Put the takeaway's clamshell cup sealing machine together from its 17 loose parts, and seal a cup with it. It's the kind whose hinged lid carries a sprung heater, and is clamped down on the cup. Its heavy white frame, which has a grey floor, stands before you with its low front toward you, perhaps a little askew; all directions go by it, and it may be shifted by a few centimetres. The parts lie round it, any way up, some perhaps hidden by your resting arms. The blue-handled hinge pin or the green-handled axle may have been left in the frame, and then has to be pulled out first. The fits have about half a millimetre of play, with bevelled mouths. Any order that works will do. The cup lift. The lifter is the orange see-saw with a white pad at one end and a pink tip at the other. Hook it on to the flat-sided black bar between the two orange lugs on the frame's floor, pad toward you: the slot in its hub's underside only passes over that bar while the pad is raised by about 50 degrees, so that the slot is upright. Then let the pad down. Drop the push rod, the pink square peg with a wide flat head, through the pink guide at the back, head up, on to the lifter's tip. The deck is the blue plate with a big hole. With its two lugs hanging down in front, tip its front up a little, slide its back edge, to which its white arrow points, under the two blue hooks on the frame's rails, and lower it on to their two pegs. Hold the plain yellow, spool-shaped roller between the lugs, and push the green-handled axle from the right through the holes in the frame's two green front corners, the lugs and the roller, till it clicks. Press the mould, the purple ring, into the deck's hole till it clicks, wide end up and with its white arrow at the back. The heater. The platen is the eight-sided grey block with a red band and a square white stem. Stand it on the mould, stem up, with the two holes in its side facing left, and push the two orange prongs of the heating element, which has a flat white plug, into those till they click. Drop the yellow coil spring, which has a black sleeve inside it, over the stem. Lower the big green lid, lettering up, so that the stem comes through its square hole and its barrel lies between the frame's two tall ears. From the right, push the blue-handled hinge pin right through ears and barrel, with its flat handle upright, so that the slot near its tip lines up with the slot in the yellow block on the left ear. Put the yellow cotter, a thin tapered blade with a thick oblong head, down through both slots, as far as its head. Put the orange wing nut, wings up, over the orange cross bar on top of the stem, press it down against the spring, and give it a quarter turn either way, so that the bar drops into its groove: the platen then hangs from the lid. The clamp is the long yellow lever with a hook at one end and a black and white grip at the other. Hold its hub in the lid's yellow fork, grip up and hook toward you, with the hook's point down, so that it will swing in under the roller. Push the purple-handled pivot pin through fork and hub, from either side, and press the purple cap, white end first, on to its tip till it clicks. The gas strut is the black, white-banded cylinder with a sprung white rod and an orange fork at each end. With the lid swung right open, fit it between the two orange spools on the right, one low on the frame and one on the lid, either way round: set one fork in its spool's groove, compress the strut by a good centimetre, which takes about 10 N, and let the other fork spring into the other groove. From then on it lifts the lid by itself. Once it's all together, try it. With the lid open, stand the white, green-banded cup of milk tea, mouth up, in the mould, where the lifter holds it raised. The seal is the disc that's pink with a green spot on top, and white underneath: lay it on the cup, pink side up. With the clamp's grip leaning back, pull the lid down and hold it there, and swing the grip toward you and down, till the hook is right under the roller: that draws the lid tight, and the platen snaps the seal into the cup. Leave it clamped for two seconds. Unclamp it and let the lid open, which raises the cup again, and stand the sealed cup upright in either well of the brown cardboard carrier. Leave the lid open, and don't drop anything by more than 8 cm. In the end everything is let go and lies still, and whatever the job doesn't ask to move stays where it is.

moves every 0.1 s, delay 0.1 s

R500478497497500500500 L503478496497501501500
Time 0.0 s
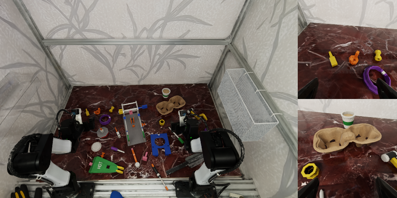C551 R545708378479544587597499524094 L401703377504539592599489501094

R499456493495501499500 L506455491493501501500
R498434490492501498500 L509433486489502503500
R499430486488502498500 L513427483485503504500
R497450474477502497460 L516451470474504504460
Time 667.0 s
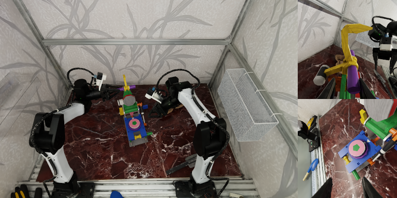C551 R500669361426566488527545585050 L457657395596501529527463411038

L490496491504500500500
L489494491504500500500
L489492491504500500500
L491492492504499500500
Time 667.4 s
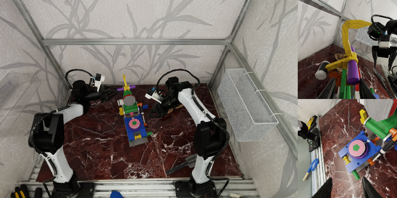C551 R500669361426566488527545585050 L455658394596501528527463411038

L493491493504499500500
L497491493504499500500
L499490493504500500500
L499490492504500500500
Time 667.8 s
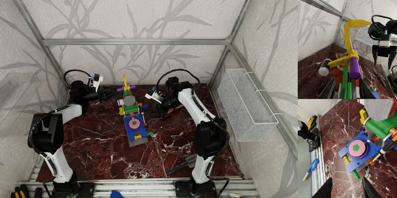C551 R500669361426566488527545585050 L453658394596501529527463411038

L499490492504500500500
L499490493504500500500
L499493496503500500500
L500498499
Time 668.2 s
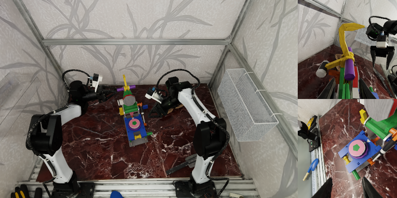C551 R500669361426566488527545585050 L453656392596500529527466410038

L500502500
L500503500
L500503500
L500502501
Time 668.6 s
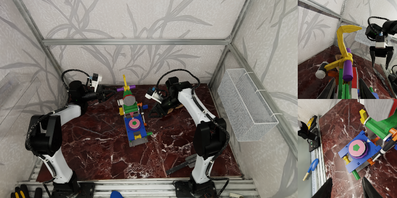C551 R500669361426566488527545585050 L453655392596500529527466410038

hold
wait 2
R500500501504498493537 L492499498500499501500
R500499502507496486537 L484496496
R492505505511495480519 L476500488499494508500
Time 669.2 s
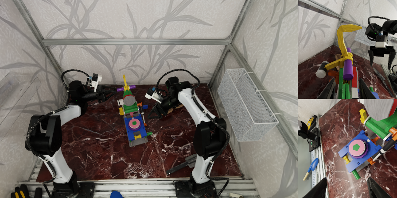C551 R500669361427567489527544585077 L452655392596500529528467410038

R482514505513493477500 L474503479499490513500
R477526504511494476500 L475510470499489516500
R477530507511496476500 L476520467498488517500
R482526512512499480500 L477531472495489515500
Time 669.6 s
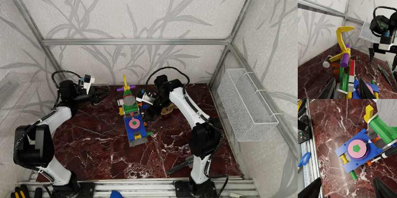C551 R493671359441580489525531592087 L443652385592508538539474411038

R483522516514499481500 L477537472493489514500
R482519518515499482500 L476536471493489514500
R480519518515499483500 L476532469495489514500
R483521516514498483500 L475528467496489514500
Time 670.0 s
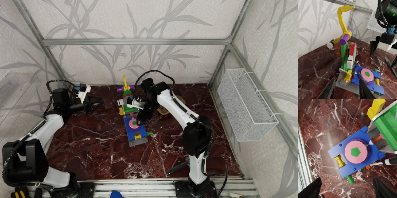C551 R486678359457590493525519595087 L436660376585521548552478417038

R487522516514499483500 L475528467496490514500
R489520518514499484500 L476529467496490513500
R494513517512500489500 L478529470495491513500
R497506516510501493500 L482527473495491512500
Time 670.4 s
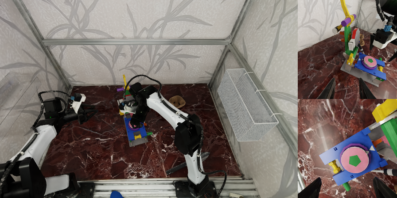C551 R481685359471596499522508597087 L428665365576532557563486424038

R500500515508501497500 L485523478495493510500
R500498513507501498500 L488521481495494509500
R498498512506501499500 L489518485495495507500
R498498512506501499500 L493516489495496505500
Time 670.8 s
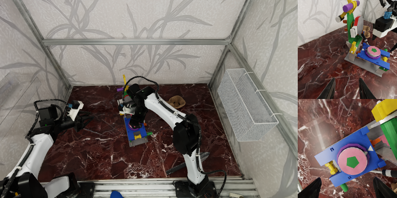C551 R481686360474597502523504597087 L423669358568539562570493429038

R498498510505501500500 L494514491495495505500
R498500507503500499500 L495513491495495505500
R499501503 L494512491495494506500
R499502501 L494512491496494506500
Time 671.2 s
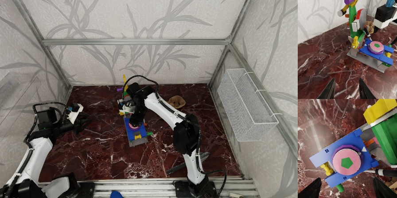C551 R481686363475597506523500597087 L421671356563543564573496431038

R500501498 L494513491495494506500
R500500498 L495514492495494505500
R500500498 L496512495495496504500
R500500498 L498511496495497502500
